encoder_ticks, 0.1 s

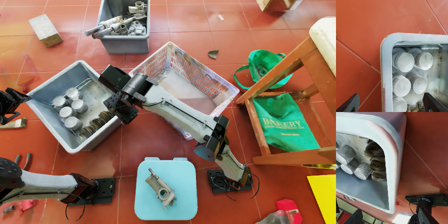R joints 55 134 139 -69 -19 102, 269 169 178, -3 53 -85, -68 -63 -37, 69. L joints 44 101 91 -60 20 -7, 331 547 173, 46 -2 -89, 64 -69 35, 80. Camera 57 0 709, 37 -6 -93, -7 -100 4
2675,3578,3633,1267,1834,3207,69,2546,3197,3083,1369,2272,1972,80

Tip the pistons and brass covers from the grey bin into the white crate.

2673,3592,3619,1288,1829,3206,68,2542,3229,3083,1409,2272,1964,80
